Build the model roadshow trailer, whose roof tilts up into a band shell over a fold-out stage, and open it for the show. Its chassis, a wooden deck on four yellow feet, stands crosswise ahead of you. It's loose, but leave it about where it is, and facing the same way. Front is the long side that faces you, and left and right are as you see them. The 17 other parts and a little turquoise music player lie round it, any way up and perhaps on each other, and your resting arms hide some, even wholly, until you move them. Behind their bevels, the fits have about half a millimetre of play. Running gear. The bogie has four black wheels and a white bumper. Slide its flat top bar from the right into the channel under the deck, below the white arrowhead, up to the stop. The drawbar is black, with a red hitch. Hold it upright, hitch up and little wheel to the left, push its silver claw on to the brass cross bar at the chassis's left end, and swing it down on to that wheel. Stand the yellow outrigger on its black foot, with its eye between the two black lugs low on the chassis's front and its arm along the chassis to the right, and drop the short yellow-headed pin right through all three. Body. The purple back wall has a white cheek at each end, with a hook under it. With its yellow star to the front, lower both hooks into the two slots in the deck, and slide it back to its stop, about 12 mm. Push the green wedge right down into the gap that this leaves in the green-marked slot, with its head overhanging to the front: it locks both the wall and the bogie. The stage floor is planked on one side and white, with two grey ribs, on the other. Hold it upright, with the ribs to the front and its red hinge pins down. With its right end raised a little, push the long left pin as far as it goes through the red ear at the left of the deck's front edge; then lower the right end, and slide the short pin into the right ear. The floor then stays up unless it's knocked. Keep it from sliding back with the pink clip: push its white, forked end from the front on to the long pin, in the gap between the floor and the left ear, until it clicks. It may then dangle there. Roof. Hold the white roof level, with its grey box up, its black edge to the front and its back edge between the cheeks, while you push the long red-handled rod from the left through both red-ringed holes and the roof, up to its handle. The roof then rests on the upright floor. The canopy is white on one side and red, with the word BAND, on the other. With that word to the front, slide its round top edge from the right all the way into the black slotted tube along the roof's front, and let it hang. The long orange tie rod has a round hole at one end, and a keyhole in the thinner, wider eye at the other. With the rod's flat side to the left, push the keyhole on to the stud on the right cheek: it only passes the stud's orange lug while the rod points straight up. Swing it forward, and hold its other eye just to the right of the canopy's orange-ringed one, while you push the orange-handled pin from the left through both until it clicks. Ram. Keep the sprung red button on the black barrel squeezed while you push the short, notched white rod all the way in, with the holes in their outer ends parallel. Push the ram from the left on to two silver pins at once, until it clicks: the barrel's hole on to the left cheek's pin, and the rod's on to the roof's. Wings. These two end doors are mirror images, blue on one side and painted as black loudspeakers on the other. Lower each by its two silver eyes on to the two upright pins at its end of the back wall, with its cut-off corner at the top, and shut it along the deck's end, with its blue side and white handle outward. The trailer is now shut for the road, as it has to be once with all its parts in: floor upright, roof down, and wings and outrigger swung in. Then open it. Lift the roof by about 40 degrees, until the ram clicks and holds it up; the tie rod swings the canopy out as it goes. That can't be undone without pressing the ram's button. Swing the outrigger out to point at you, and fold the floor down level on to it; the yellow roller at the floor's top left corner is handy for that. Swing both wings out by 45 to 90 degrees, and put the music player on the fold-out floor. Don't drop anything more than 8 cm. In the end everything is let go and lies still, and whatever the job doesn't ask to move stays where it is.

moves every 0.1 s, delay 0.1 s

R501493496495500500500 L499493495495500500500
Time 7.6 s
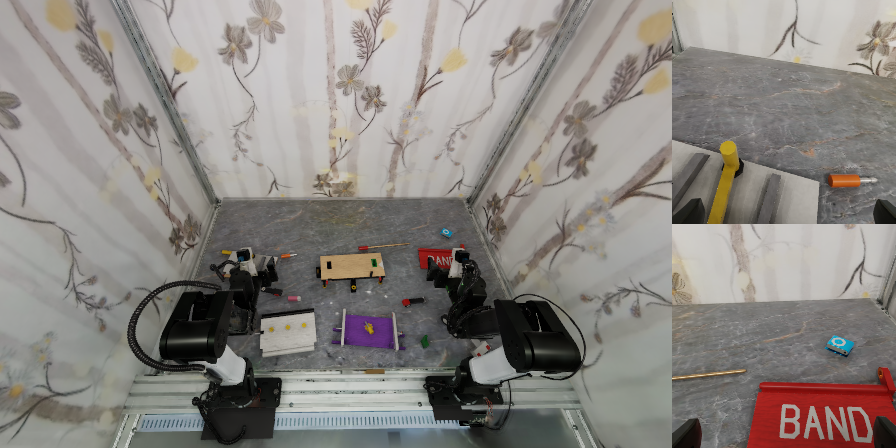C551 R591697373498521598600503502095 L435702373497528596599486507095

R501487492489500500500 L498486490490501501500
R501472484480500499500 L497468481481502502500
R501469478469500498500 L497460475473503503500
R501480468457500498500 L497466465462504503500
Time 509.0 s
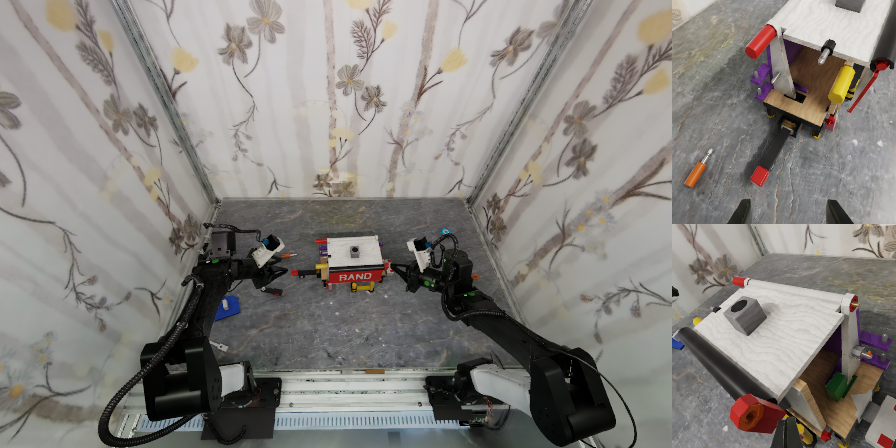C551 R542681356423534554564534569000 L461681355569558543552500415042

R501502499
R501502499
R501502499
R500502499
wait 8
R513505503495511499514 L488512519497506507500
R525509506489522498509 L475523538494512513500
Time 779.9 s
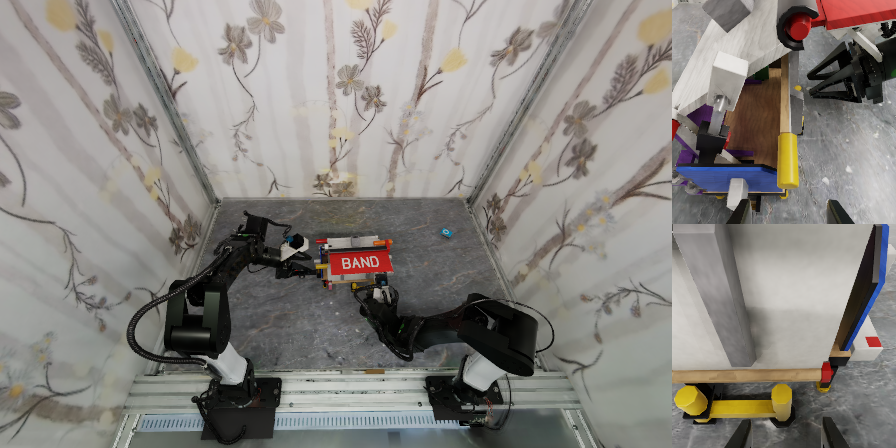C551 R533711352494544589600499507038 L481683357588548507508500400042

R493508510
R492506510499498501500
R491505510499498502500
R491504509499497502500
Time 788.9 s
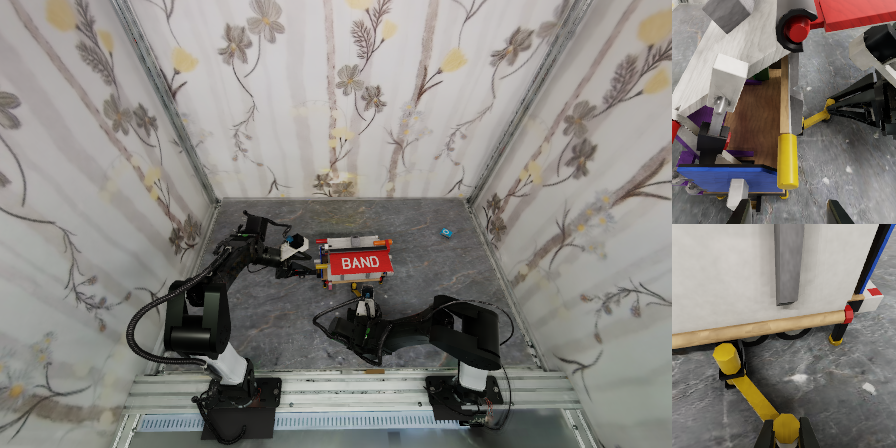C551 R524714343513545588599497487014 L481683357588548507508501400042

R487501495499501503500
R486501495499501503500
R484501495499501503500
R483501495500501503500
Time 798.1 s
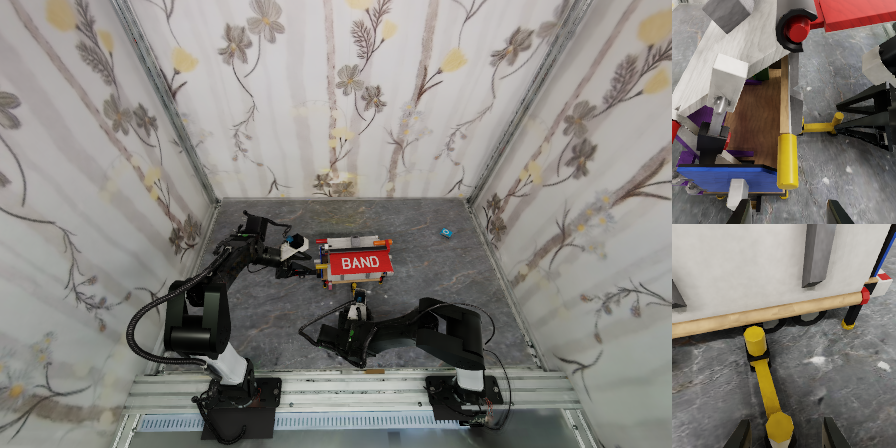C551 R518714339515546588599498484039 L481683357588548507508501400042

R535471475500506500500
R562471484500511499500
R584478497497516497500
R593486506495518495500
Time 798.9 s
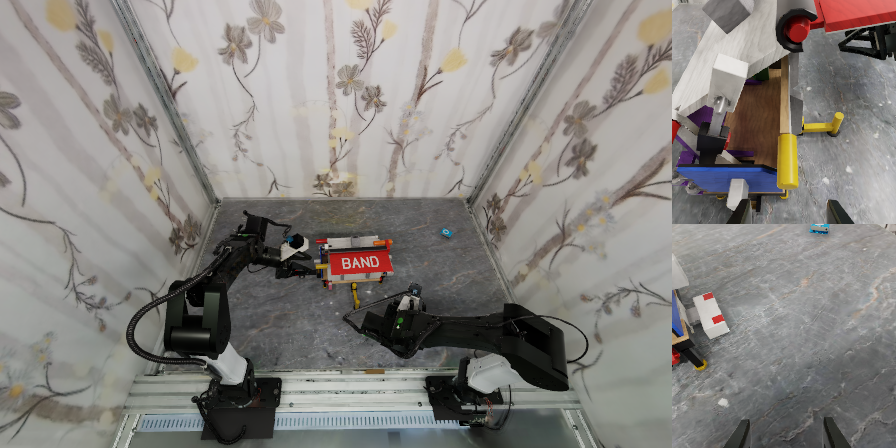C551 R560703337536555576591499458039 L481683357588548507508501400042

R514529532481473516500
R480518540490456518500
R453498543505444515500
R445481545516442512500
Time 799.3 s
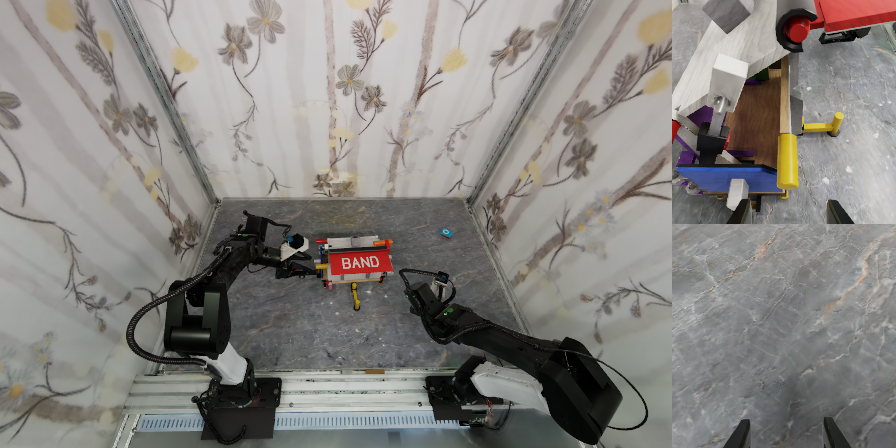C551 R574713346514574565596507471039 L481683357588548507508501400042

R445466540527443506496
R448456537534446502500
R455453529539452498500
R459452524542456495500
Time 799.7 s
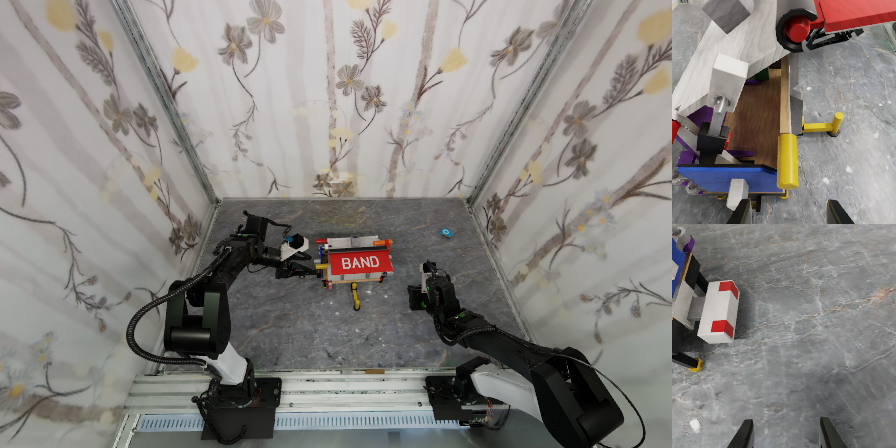C551 R565709353481562576598512515036 L481683357588548507508501400042

R468461516533468496500
R476467511523479498500
R482471508516488501500
R488480506510493502500
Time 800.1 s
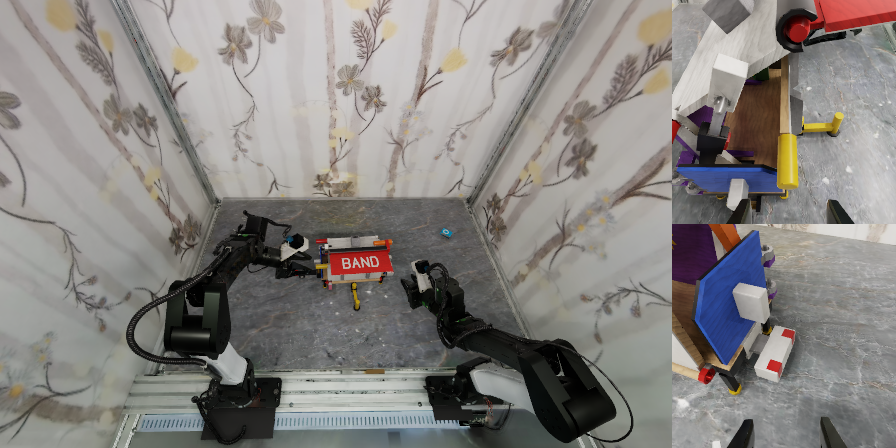C551 R558702357460543581590500544036 L481683357588548507508501400042

R491485505507495502500
R492488504506496502500
R493489504505496502500
R493490504504497502500
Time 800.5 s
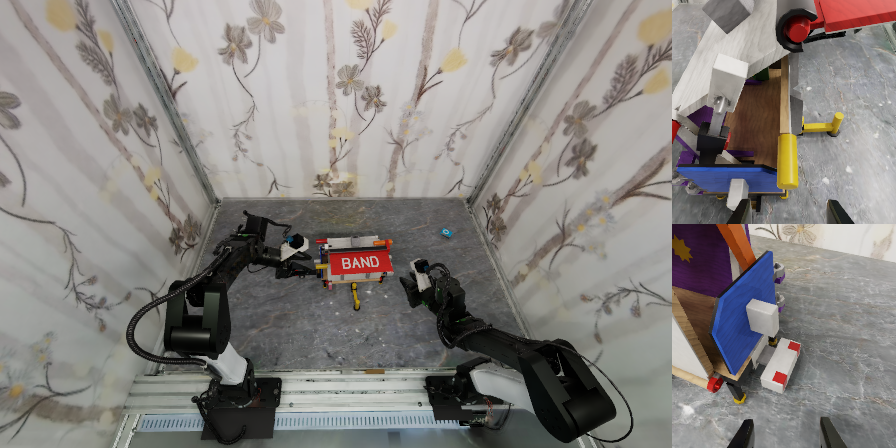C551 R557701358459541581589499545036 L481683357588548507508501400042

R494491503504497503500
R494491503504497503500
R494491503504497503500
R494492503503498502500
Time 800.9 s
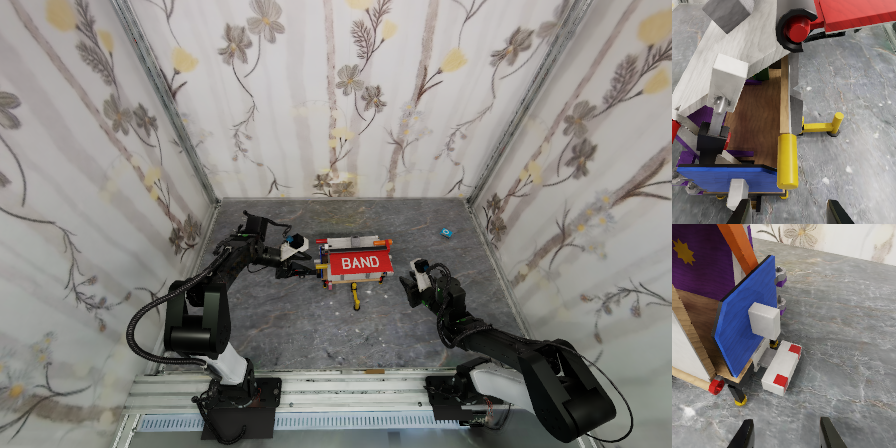C551 R557700358458540581589499546036 L481683357588548507508501400042

R494493503503498502500
R494493503503498502500
R495493503503498502500
R495493503503498502500
R495493503503498502500
R495493503503498502500
R495493503503498502500
R495494503503498502500
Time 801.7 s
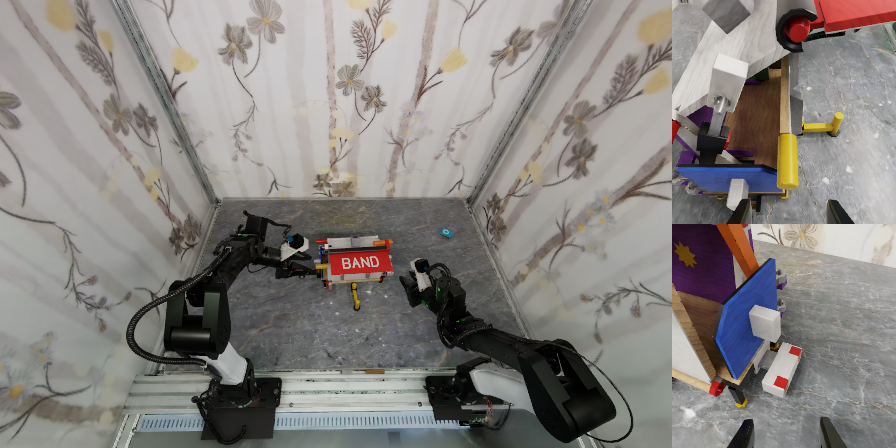C551 R557700358458540582589499546036 L481683357588548507508501400042

R495494502502498502500
R495495502502498502500
R495495502502498502500
R495495502502498502500
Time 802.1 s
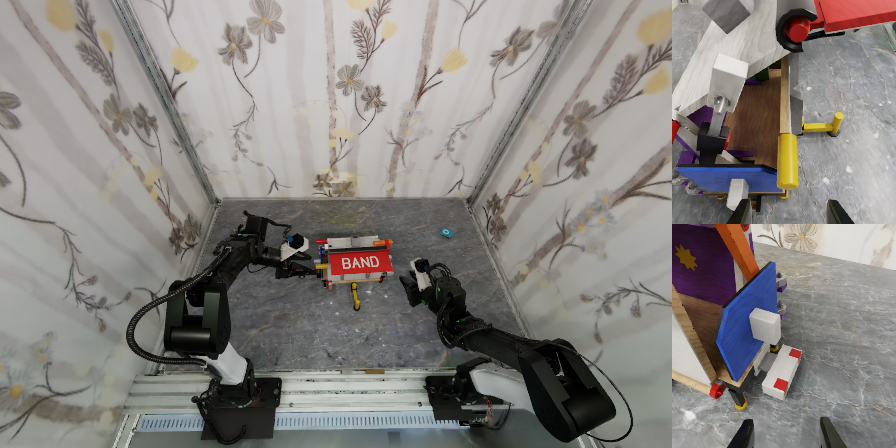C551 R557700358458539582589499546036 L481683357588548507508501400042

R495495502502498502500
R495496502 L505503501
R496496502 L509505501
R496496501 L513507501
R497496501 L513507503
R497496501 L511506505
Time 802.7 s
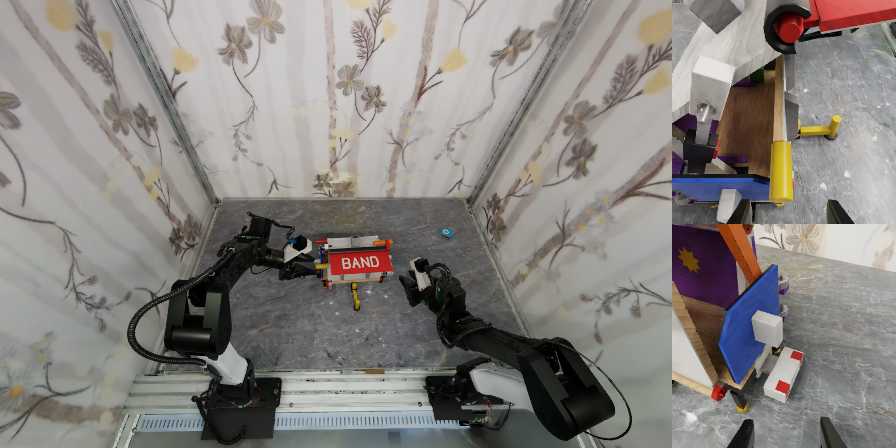C551 R557699358457539582588499547036 L484685356588547506506500400042

R497496501 L508504506
R497496501 L507504506
R497496501 L507505506500498501500
R497496501 L508505506
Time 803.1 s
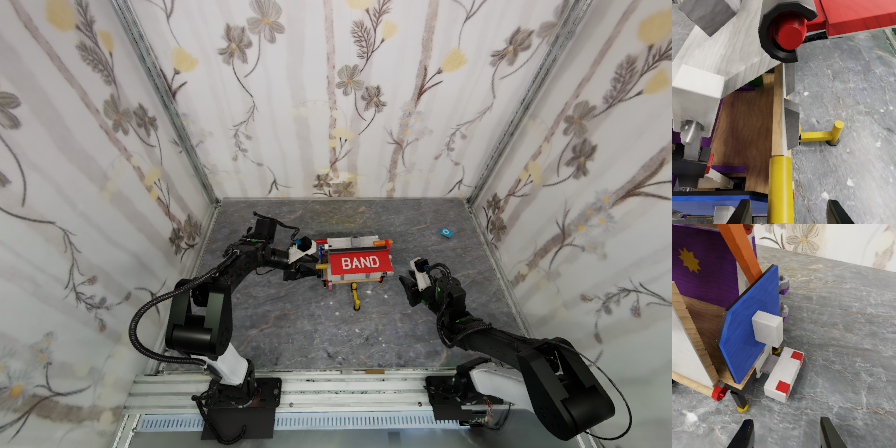C551 R556699358457538582588499547036 L487686357588547506507500400042

R497496501 L506505505
R498496501 L505506505
R498496501 L502506505
R497496501 L501505504
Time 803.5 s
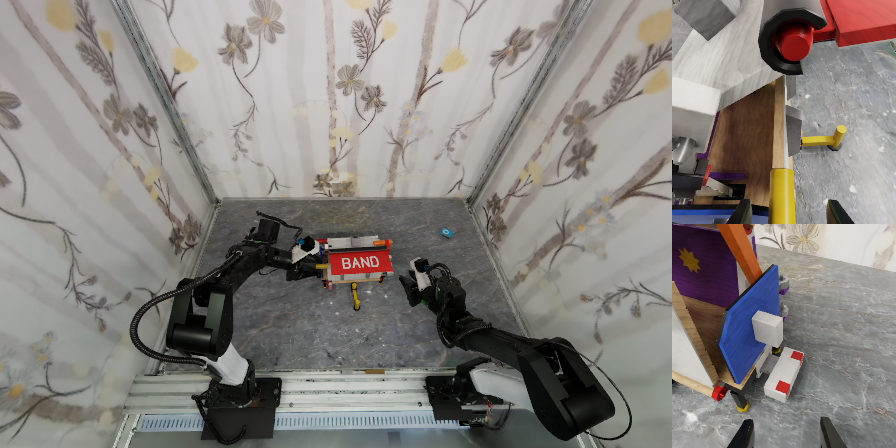C551 R556699358457538582588499547036 L489686357588547506507500400042

R497496501 L501504504
R498496501 L501504503
R498496501 L500504503
R497496501 L500505503
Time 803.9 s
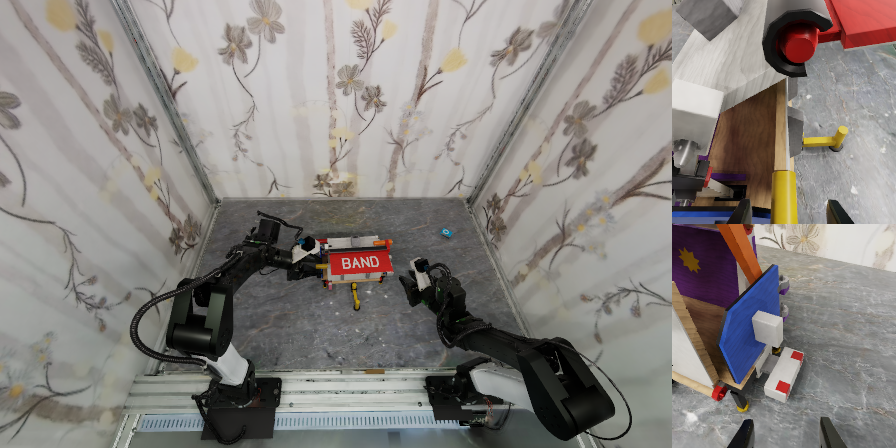C551 R556699358457538582588499547036 L489686357588547506507500400042

R497496501 L500505503
R497496501 L500505503
R497496501 L500504503
R497496501 L500505503
R498497501 L500504503
R499497502 L500504502
R499497501 L500504502
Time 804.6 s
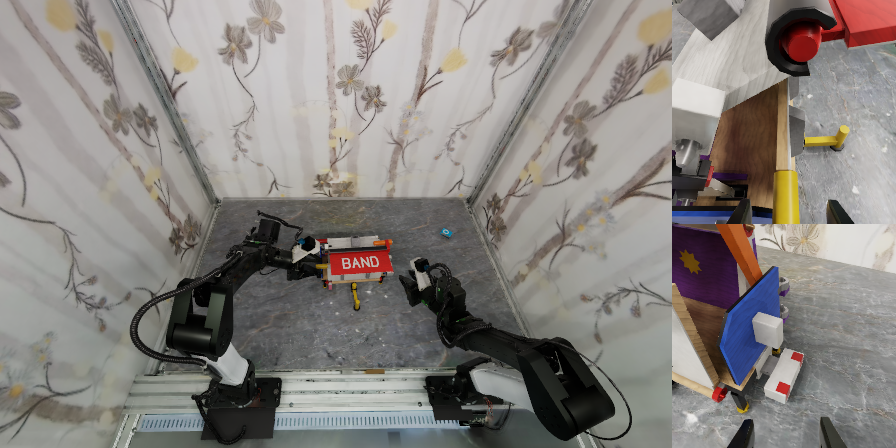C551 R556699358457538582588499547036 L489686357588547507508500400042

R498498501 L500504502
R498498501 L500504502
R498498501 L500504502
R498498501 L500504502
R498498501 L500504502
R498498501 L501504501
R498498501 L501503501
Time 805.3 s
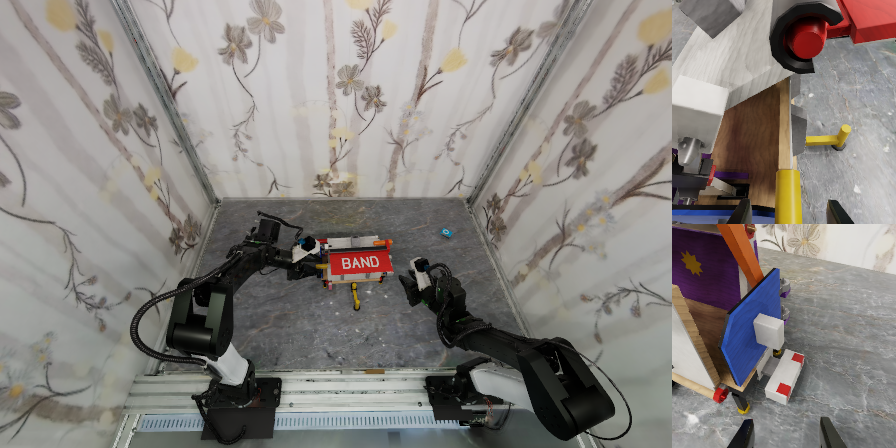C551 R556699358457538582588499547036 L489687358588548507508500400042

R498498501
R498498501
R499498501
R499498501
R499498501
R498498501
R498498501
R499498501 L500500500500500500495
L500500500500500500495
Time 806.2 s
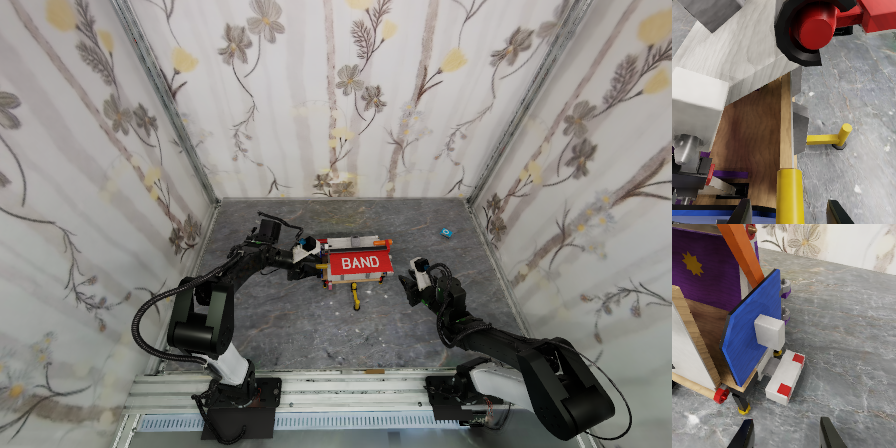C551 R556699358456538582588499547036 L489688358588548507508500400041

L500499500500500500495
L500500500500500500495
L500500500500500500495
L500500500500500500495
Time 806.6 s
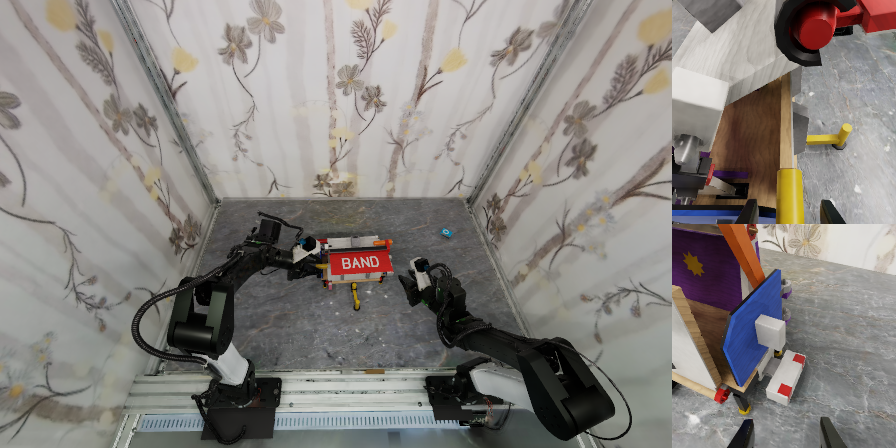C551 R556699358456537582588499548036 L489688358588548507508500400033

L500500500500500500495
L500500500500500500495
L500500500500500500495
L500499500500500500495
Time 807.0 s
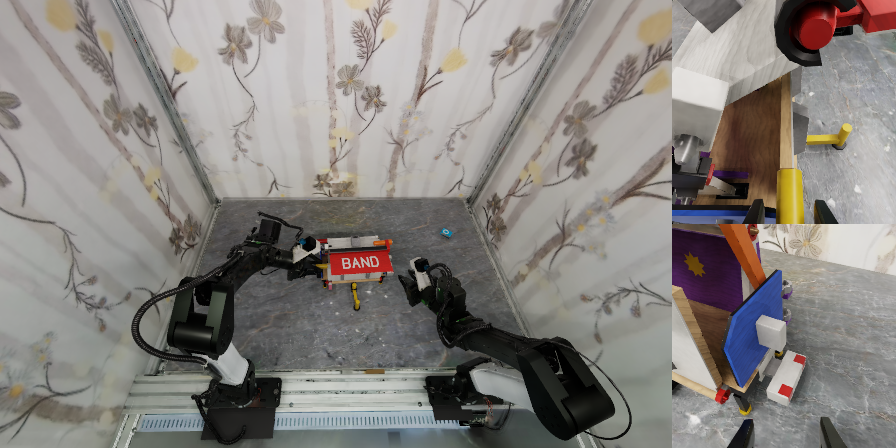C551 R556699358456537582588499548036 L489688358588548507508500400028

L500500500500500500495
L500500500500500500495
hold
hold
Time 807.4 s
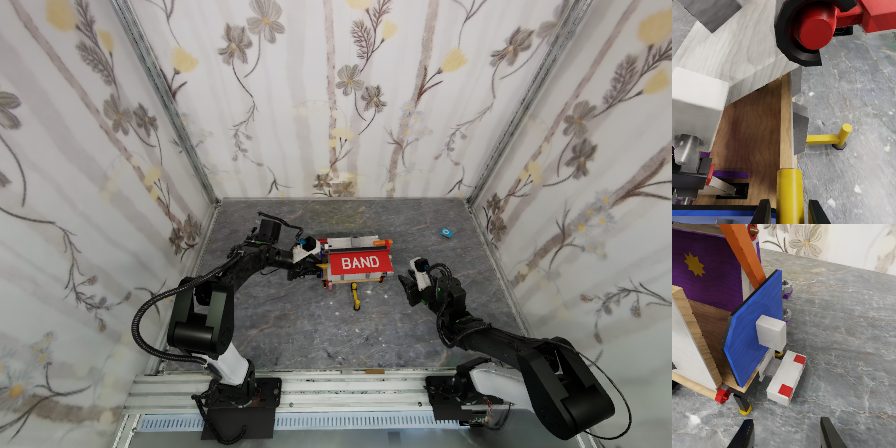C551 R556699358456537582588499548036 L489688358588548507508500400021

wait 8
L500499500500500500495
L500500500500500500495
L500500500500500500495
L500500500500500500495
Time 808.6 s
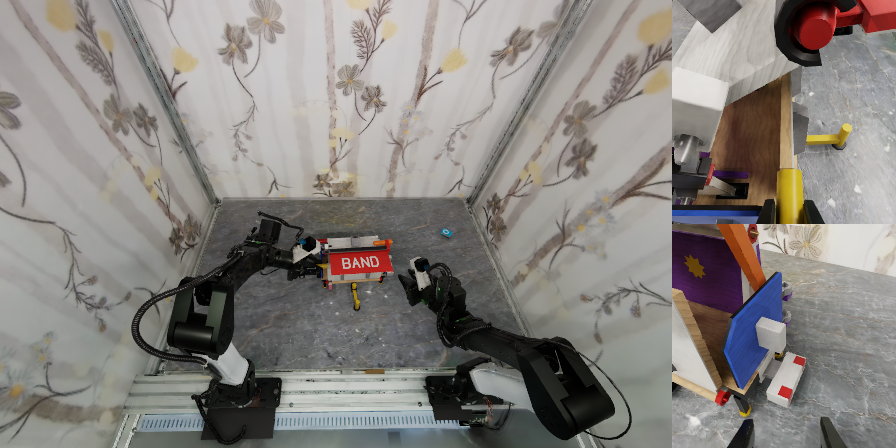C551 R556698359456537582588499548036 L489688358588548507508500400016

L500500500500500500495
L500499500500500500495
L500499500500500500495
L500500500500500500495
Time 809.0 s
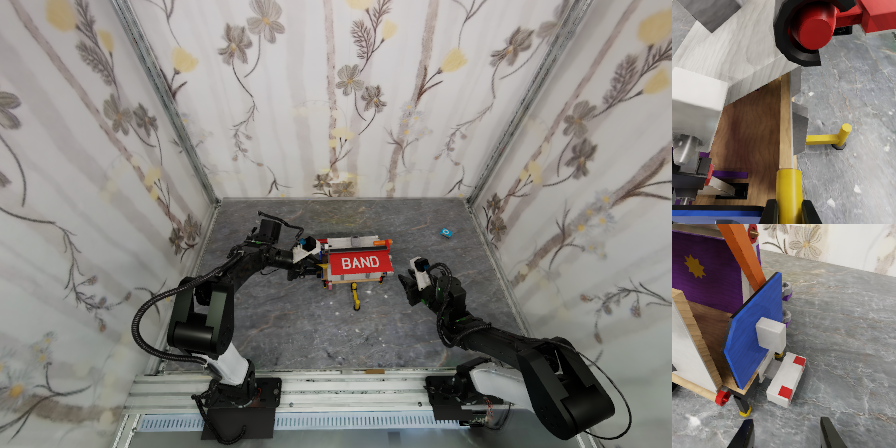C551 R556698359456537582588499548036 L489688358588548507508500400014

L500499500500500500509
hold
hold
hold
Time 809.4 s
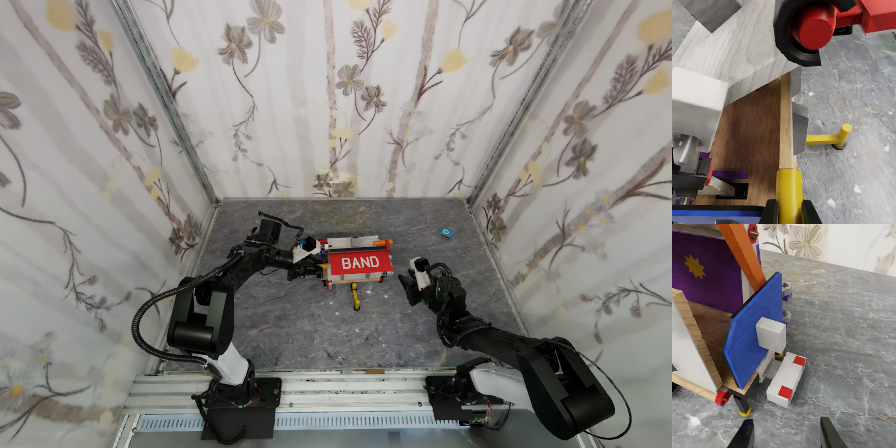C551 R556698359456537582588499548036 L489688358588548507508500400014

L500499499
L500499497501500500500
L500499494
L500500491502500500500
L500500492
L500500490
L500500489501500500500
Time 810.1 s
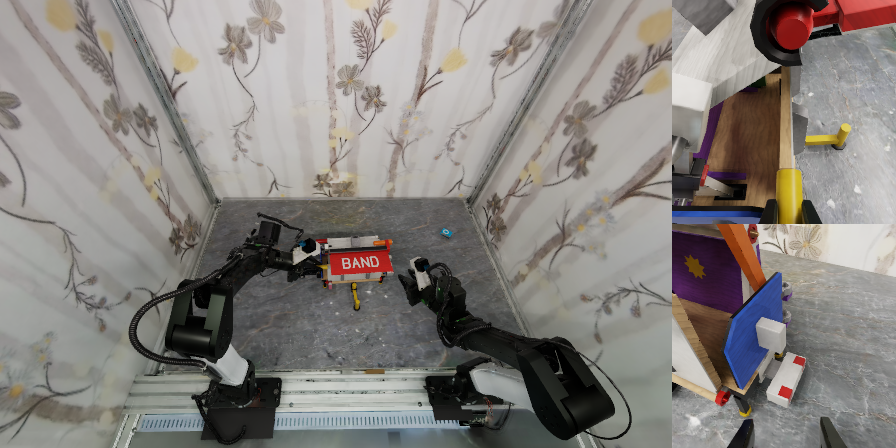C551 R556698359456537582588499548036 L489688357588547508508502400015

L500500488
L501501487
L500501488501499501500
L500502487
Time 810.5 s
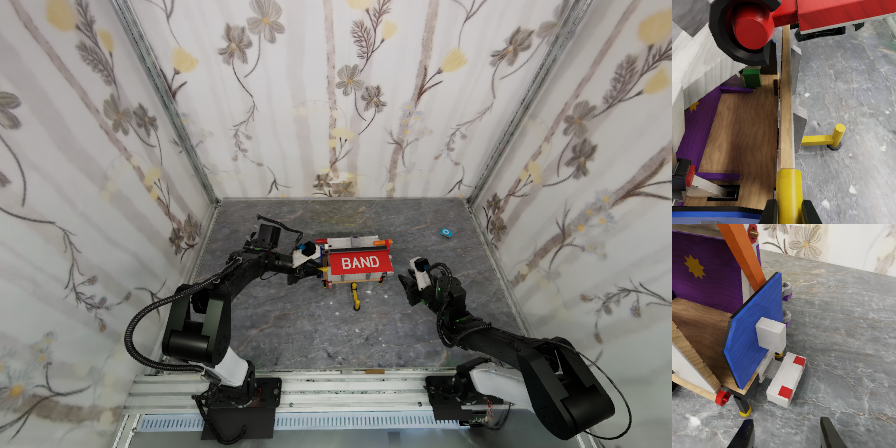C551 R556698359456537582588499548036 L490688354588547509508503400015

L500502487502499501500
L500502490
L500502491503499502500
L500502492503499502500
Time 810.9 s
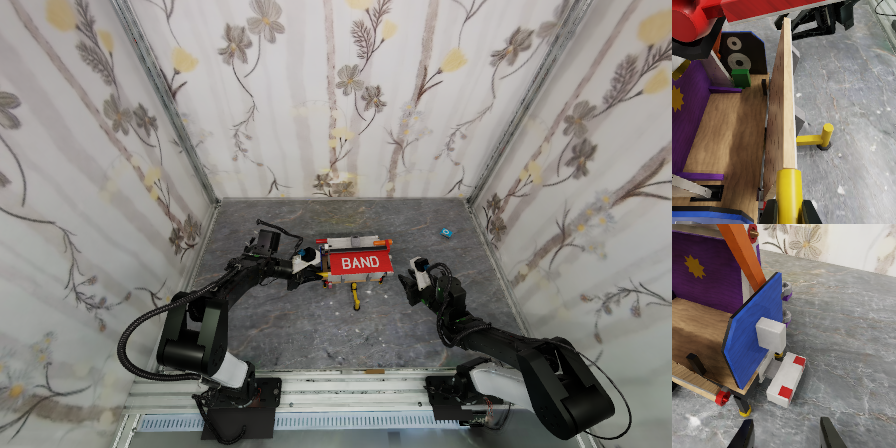C551 R556698359456537582588499548036 L490688350588546508508504400015

L500503492504499502500
L500503492504499502500
L500503493504499502500
L500503493504499502500
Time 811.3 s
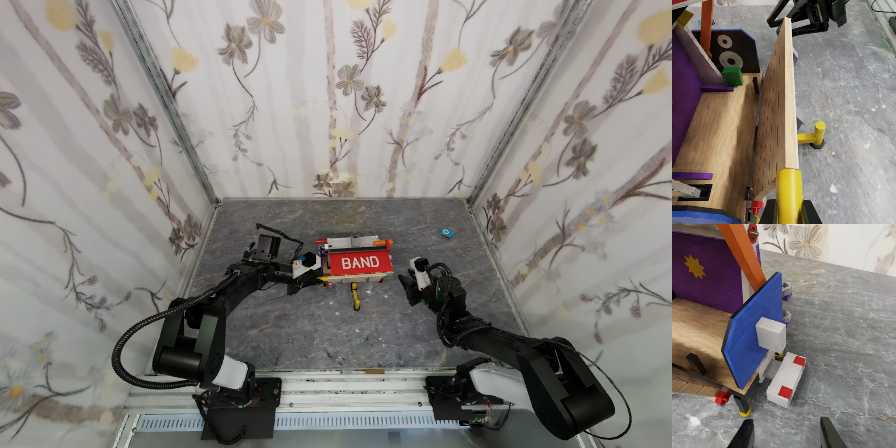C551 R556698359456537582588499548036 L490690347588546509507505400015

L500503494505499501500
L500503494505499501500
L500503495505499501500
L500503496506499502500
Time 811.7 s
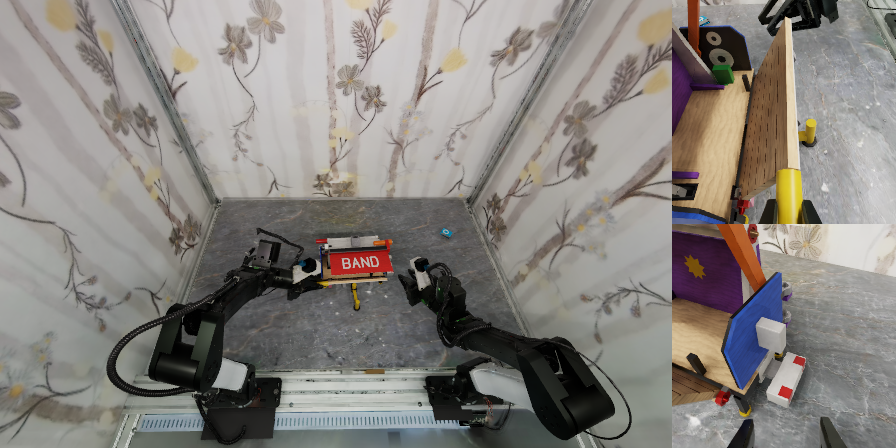C551 R556698359456537582588499548036 L491691344588546509507506400015

L500503496506498502500
L500501499506498502500
L500500500506498501500
L500500501506499501500
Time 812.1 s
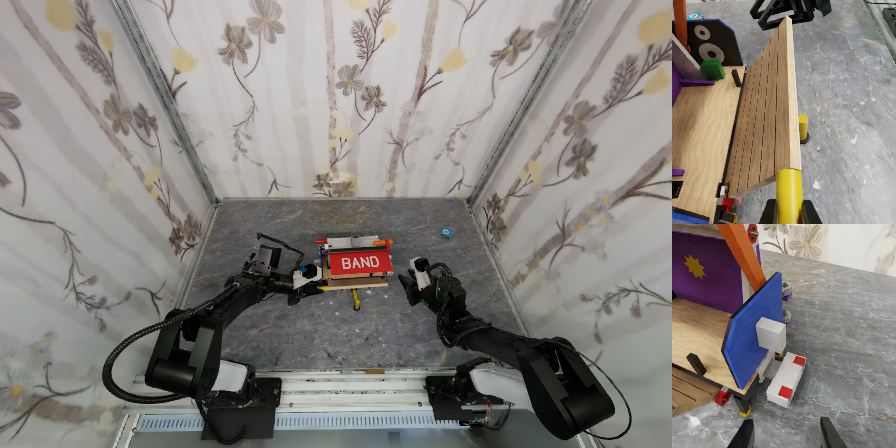C551 R556698359456537582588499548036 L491693341588547509507507400015

L500501499507499501500
L500502498507499501500
L500502499508498501500
L500501500508498501500
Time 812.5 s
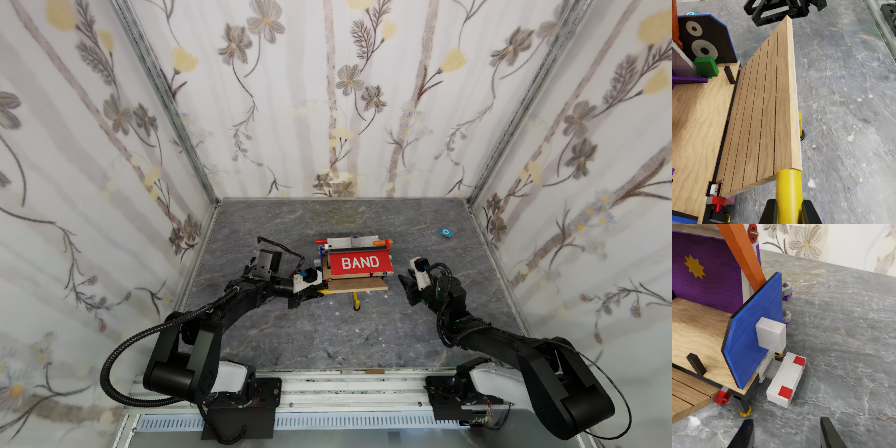C551 R556698359456537582588499548036 L491695339588547509507507400015

L500500501508498501500
L500499501508498500500
L500500501508499500500
L500500501508499500500
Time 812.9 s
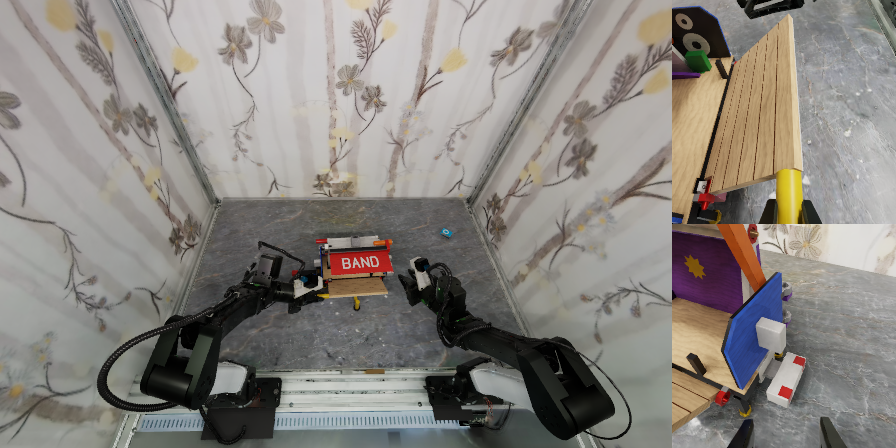C551 R556698359456537582588499548036 L491698337587548511507509401015

L500499501508499500500
L500499501508499500500
L500499502508499500500
L500500501508499499500
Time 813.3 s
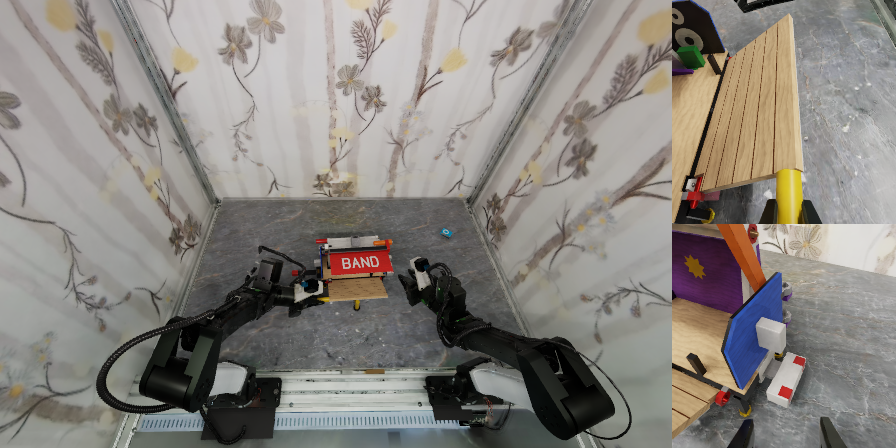C551 R556698359456537582588499548036 L491700335587548512507512401015

L500501501508499499500
L500501501508499499500
L500500502507499499500
L500500502507499499500
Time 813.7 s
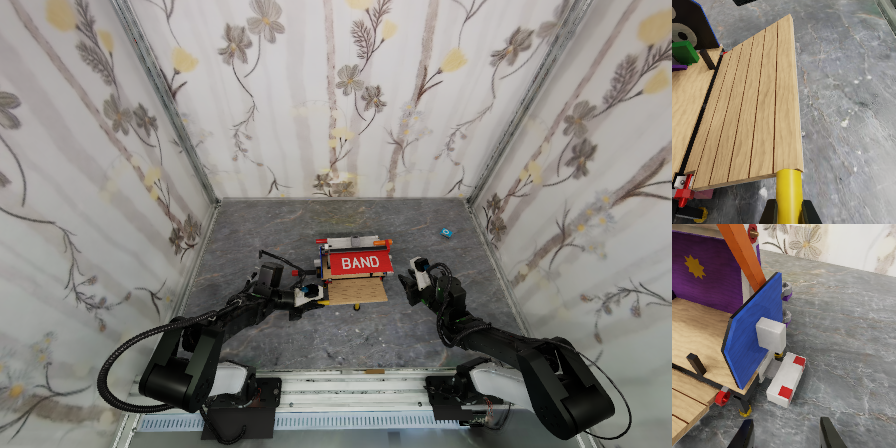C551 R556698359456537582588499548036 L491703334587548513507515401015

L500500501507499499500
L500502501507499500500
L500500502505499500500
L500500502505499499500
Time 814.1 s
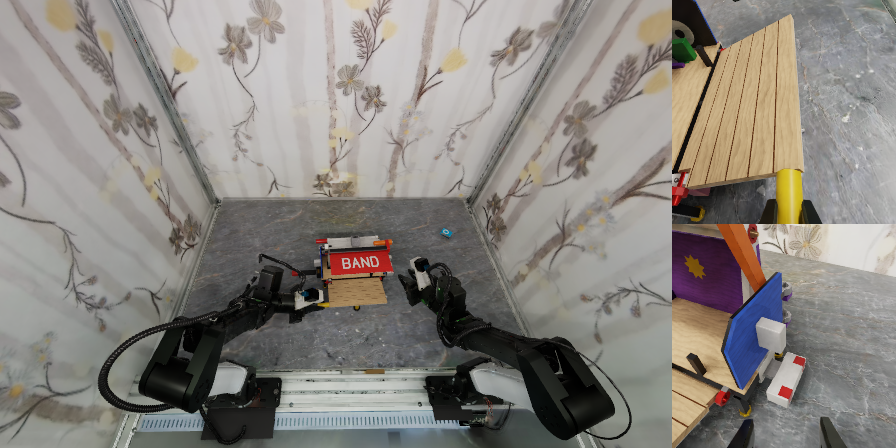C551 R556698359456537582588499548036 L491705333587548515507518402014

L500501502505499499500
L500504501505499499500
L500505501505499499500
L500503501504500499500
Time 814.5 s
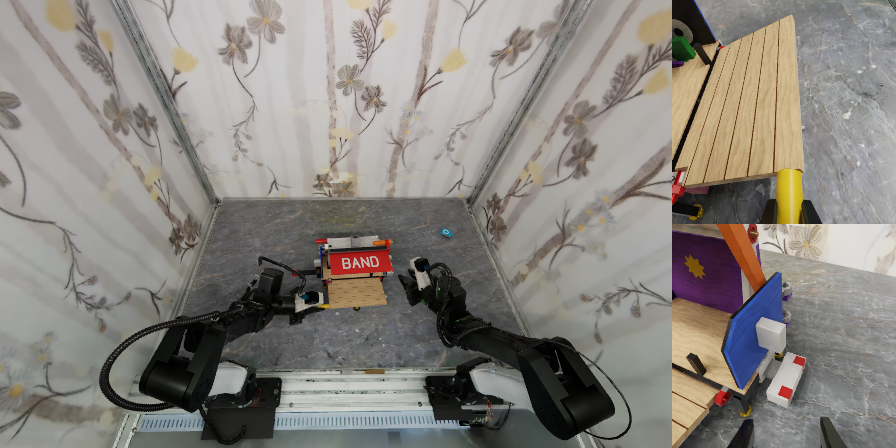C551 R556698359456537582588499548036 L491707333587547517508520402014

L501502502504500499500
L501503502504500499500
L501504501505500499500
L501502502505500499500
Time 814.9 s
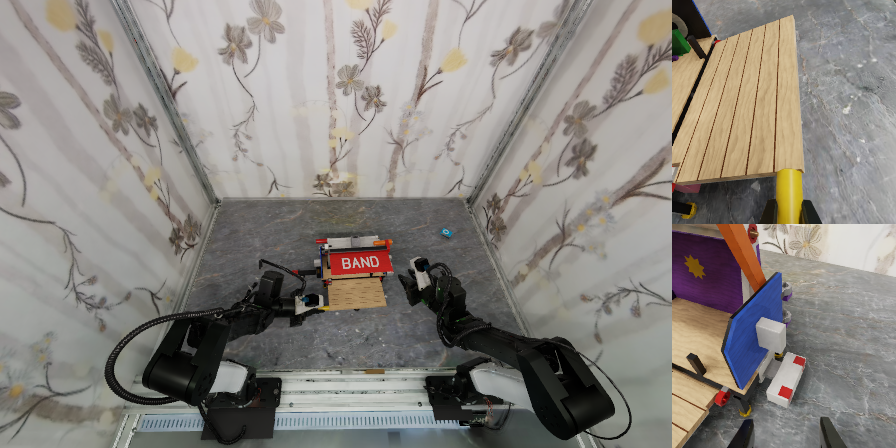C551 R556698359456537582588499548036 L491709332586547517508521403014

L501501502505500499500
L501501502504500499500
L501502502504500499500
L501503502505500499500
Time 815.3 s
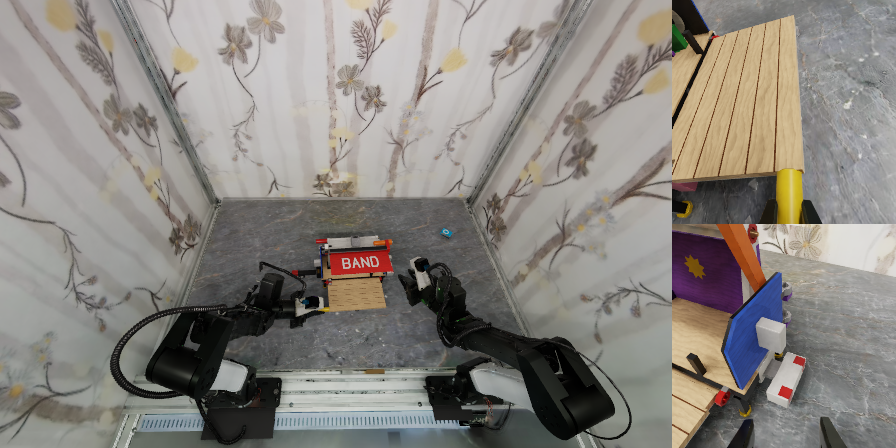C551 R556698359456537582588499548036 L491711332586547518508522403014

L501502502505500499500
L501501502505500499500
L501500502504500500500
hold
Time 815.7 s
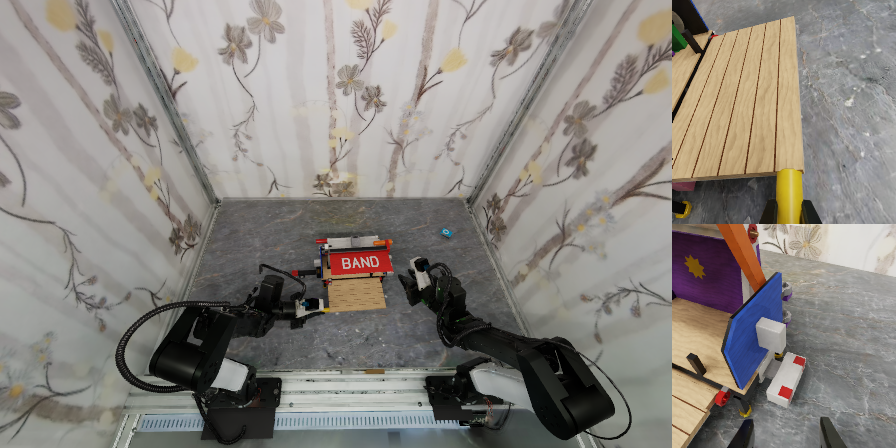C551 R556698359456537582588499548036 L491712332587546519508525403014

hold
hold
hold
hold
hold
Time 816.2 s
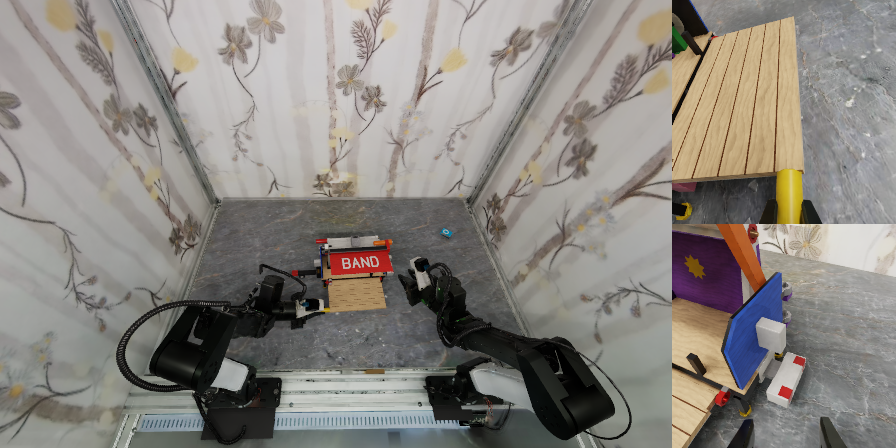C551 R556698359456537582588499548036 L492712332587546519508525404014

hold
hold
hold
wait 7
L499500501500500500526
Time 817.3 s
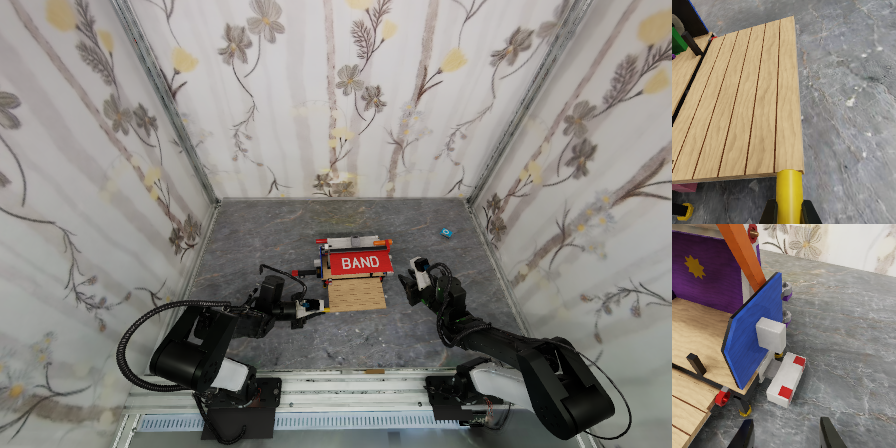C551 R556698359456537582588499548036 L492712333587546520508526404014

L499500501500500500526
L500499500499501499515
L500498499
L501497498
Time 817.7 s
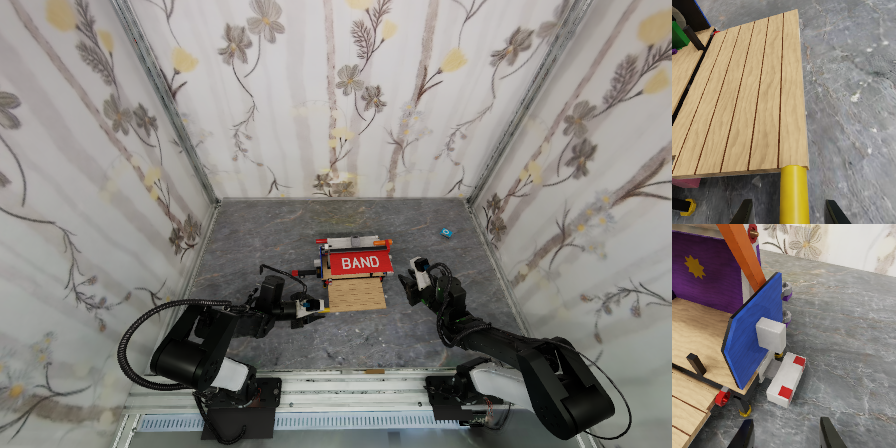C551 R556698359456537582588499548036 L491713333586547521509527404040

L501496498
L501496498
L501496499
L501496498
L501496498
L501496499
L501496499
L501496499
L501496498
L501496498
L501496498
L501496498
L502496498
L502496498
L502496498
L501496498
L501496498
L501496498
L502496498
L502496498
L502496498
L501496498
R483499496 L497492498
R466498491500501500500 L492488497
R465499497 L481480495499500498500
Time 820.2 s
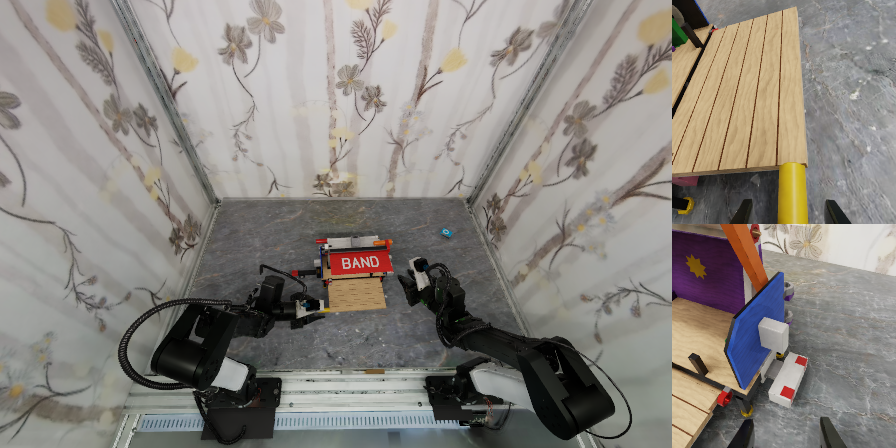C551 R550699356453538580586499551036 L490713333585548521509526404040

R480500508500505500500 L474473493
R499500518501509501500 L471469496497489494500
R502497516502507501500 L472470499493478491500
R502494510503505502500 L484476501489468487500
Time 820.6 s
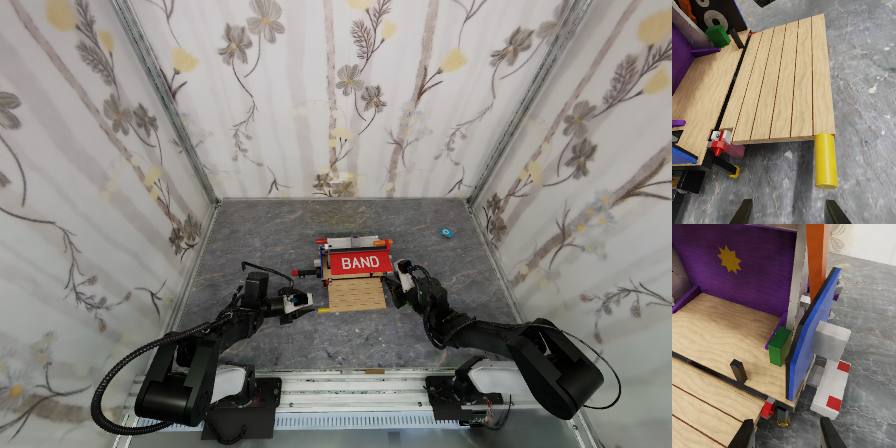C551 R545701358456540580587499549036 L481702336583543535522532408040

R501493507503503502500 L494484507486461486500
R501493505503502501500 L502489518485456484500
R501495504 L503487528487450484500
R501496503 L501487537489445483496
